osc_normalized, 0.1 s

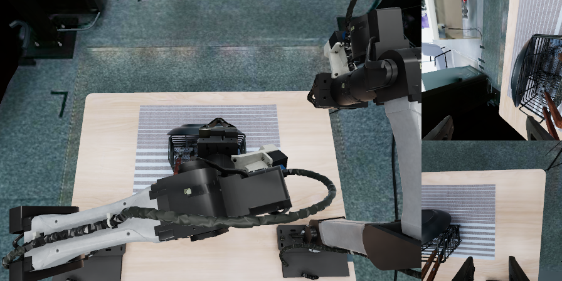R 302 -265 280, 31 11 -94, 2 -99 -11, 36. L 195 -40 317, 76 -7 -64, -65 -4 -76, 75. Camera 36 -14 814, 30 -2 -95, -2 -100 1

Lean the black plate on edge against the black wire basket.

[0.000, 0.000, 0.000, 0.000, 0.000, 0.000, 0.19, 0.000, 0.000, 0.000, 0.000, 0.000, 0.000, -0.60]
